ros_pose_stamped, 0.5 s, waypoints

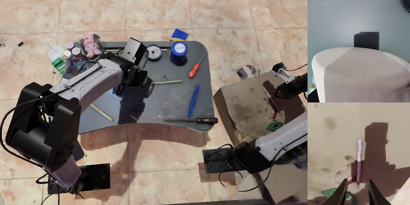R 243 -586 196, -2 0 -100, 35 -94 -1, 33. L 346 75 281, 26 -1 -97, -20 -98 -4, 94. Camera 64 30 966, 25 -6 -97, -12 -99 3
right_pose: {position: {x: 0.2433, y: -0.5860, z: 0.1958}, orientation: {x: -0.984, y: -0.177, z: 0.008, w: 0.002}}
right_gripper: {position: 0.0326}
left_pose: {position: {x: 0.3459, y: 0.0747, z: 0.2808}, orientation: {x: -0.986, y: 0.104, z: -0.130, w: 0.008}}
left_gripper: {position: 0.0939}

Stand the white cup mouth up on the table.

right_pose: {position: {x: 0.2430, y: -0.5858, z: 0.1959}, orientation: {x: -0.984, y: -0.177, z: 0.009, w: 0.002}}
right_gripper: {position: 0.0323}
left_pose: {position: {x: 0.3695, y: 0.0641, z: 0.2961}, orientation: {x: -0.922, y: 0.058, z: -0.383, w: -0.008}}
left_gripper: {position: 0.0946}
